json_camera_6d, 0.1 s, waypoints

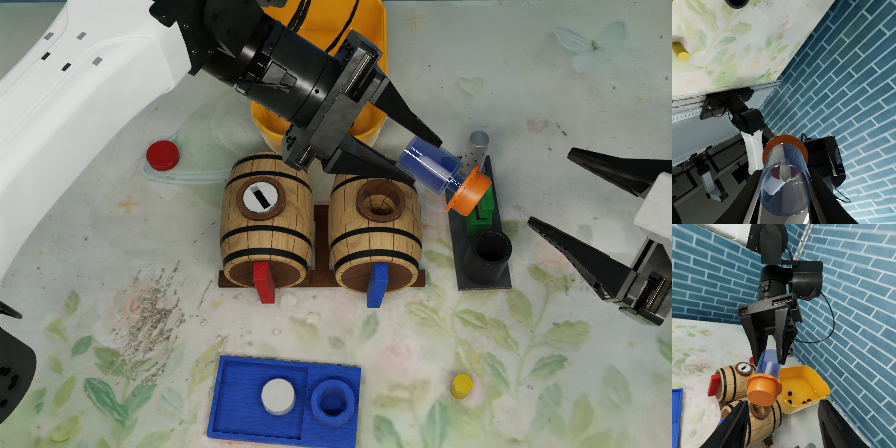R 158 -20 479, -83 -48 27, 50 -87 -1, 51. L 60 -54 537, 83 47 29, 54 -79 -28, 33. Camera 730, 0 -46 -89
{"right": {"position": [0.158, -0.020, 0.479], "rotation": [-0.240, -0.126, -0.963, 0.495, -0.869, -0.010], "gripper": 0.051}, "left": {"position": [0.060, -0.054, 0.537], "rotation": [-0.091, -0.393, 0.915, 0.544, -0.789, -0.285], "gripper": 0.033}}

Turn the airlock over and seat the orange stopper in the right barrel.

{"right": {"position": [0.162, -0.012, 0.492], "rotation": [-0.245, -0.170, -0.955, 0.494, -0.869, 0.028], "gripper": 0.051}, "left": {"position": [0.036, -0.062, 0.590], "rotation": [0.093, -0.894, 0.438, 0.782, -0.207, -0.588], "gripper": 0.000}}
